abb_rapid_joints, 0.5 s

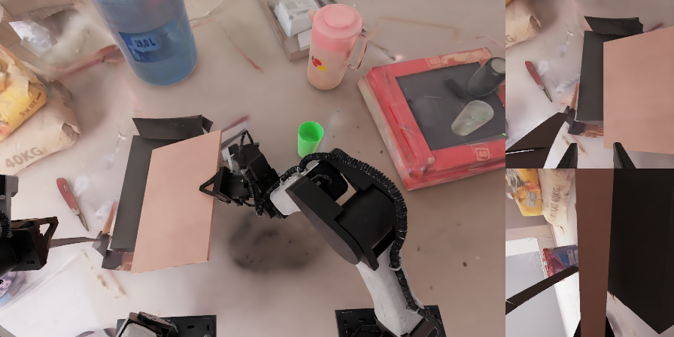R joints 38 130 59 38 -37 69, 329 158 196, 15 88 -45, -9 -44 -89, 8. L joints 62 65 63 -66 36 54, 197 389 422, 66 0 -75, 0 -100 1, 28. Camera 59 14 911, 41 3 -91, -4 -100 -5
T_ROB_R: MoveAbsJ [38.0,130.2,58.6,37.6,-36.6,69.2], vmax, fine, tool0;
T_ROB_R: g_MoveTo 7.9;
T_ROB_L: MoveAbsJ [61.8,64.7,63.2,-66.4,35.6,54.1], vmax, fine, tool0;
T_ROB_L: g_MoveTo 28.1;

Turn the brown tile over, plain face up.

T_ROB_R: MoveAbsJ [37.6,144.2,59.5,63.4,-39.9,70.9], vmax, fine, tool0;
T_ROB_R: g_MoveTo 0.0;
T_ROB_L: g_MoveTo 27.9;
